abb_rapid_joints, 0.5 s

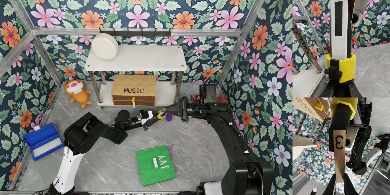R joints 2 78 68 -40 -67 103, 304 -140 285, 21 92 -32, -89 5 -45, 14. L joints -38 128 61 73 38 14, 358 -115 149, 23 -97 8, -92 -24 -31, 21. Camera -130 -44 883, 64 -1 -76, 0 -100 1
T_ROB_R: MoveAbsJ [2.1,78.0,67.8,-39.9,-66.9,103.4], vmax, fine, tool0;
T_ROB_R: g_MoveTo 14.1;
T_ROB_L: MoveAbsJ [-38.2,128.2,61.4,73.5,37.7,14.4], vmax, fine, tool0;
T_ROB_L: g_MoveTo 21.1;

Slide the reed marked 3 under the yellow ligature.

T_ROB_R: MoveAbsJ [1.7,77.5,72.4,-47.8,-66.4,103.0], vmax, fine, tool0;
T_ROB_R: g_MoveTo 9.7;
T_ROB_L: MoveAbsJ [-38.3,128.1,61.3,73.7,37.7,14.6], vmax, fine, tool0;
T_ROB_L: g_MoveTo 10.1;
